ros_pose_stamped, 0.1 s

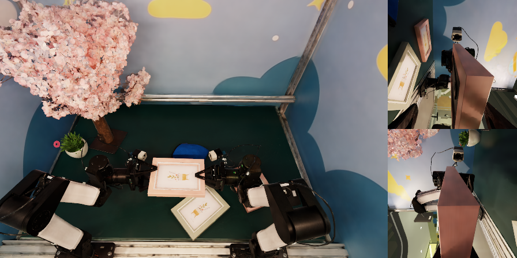R 220 -93 175, 0 100 0, -2 0 -100, 19. L 228 69 164, 6 -100 -3, 9 -2 100, 83. Camera -130 -75 868, 64 0 -77, 1 -100 0
right_pose: {position: {x: 0.2196, y: -0.0927, z: 0.1755}, orientation: {x: -0.709, y: 0.010, z: 0.007, w: 0.705}}
right_gripper: {position: 0.0186}
left_pose: {position: {x: 0.2284, y: 0.0694, z: 0.1643}, orientation: {x: 0.715, y: 0.052, z: -0.009, w: 0.697}}
left_gripper: {position: 0.0833}

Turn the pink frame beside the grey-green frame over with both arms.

right_pose: {position: {x: 0.2197, y: -0.0907, z: 0.1761}, orientation: {x: -0.709, y: 0.010, z: 0.004, w: 0.705}}
right_gripper: {position: 0.0000}
left_pose: {position: {x: 0.2216, y: 0.0594, z: 0.1744}, orientation: {x: 0.710, y: 0.012, z: -0.001, w: 0.705}}
left_gripper: {position: 0.0832}
